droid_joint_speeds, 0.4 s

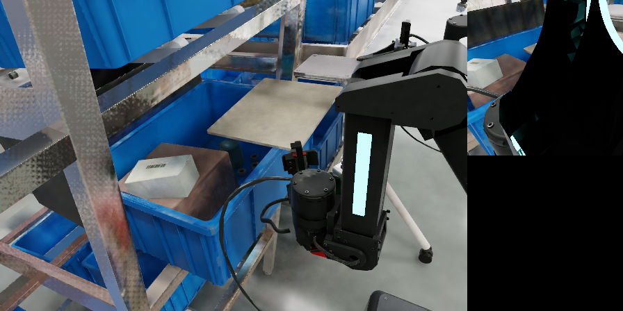R joints 21 79 9 60 12 94, 337 -157 266, 98 14 -15, 15 1 99, 12. L joints 1 133 34 90 62 85, 372 100 167, 48 -87 -6, 23 5 97, 43. Camera 210 635 610, 38 -68 -62, -87 -49 0

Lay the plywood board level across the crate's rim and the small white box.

[0.00, 0.00, 0.00, 0.00, 0.00, 0.00, 1.00, -0.04, 0.12, 0.17, -0.02, 0.09, 0.11, 0.52]
